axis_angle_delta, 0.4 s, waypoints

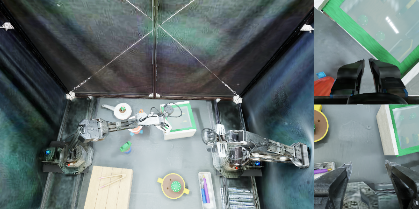R 41 -272 258, 10 51 -85, 99 -4 10, 53. L 188 -47 99, 24 -19 -95, -61 -79 0, 7. Camera -210 -10 1220, 43 -1 -90, 2 -100 2

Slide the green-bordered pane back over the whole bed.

right position: 0.0 0.0 0.0; gripper: 5.4
left position: -2.0 4.9 5.8; rotation: -0.76 0.57 -0.31 2.2; gripper: 0.8
